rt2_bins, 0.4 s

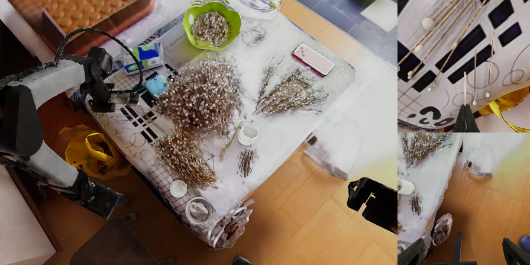R 280 -361 311, 47 -2 -88, -3 -100 1, 93. L 288 386 39, -1 0 -100, -89 -46 1, 1. Camera 95 -54 786, 31 15 -94, 43 -90 0

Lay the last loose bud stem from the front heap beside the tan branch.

0 128 128 128 128 128 128 0 128 129 118 128 128 129 255
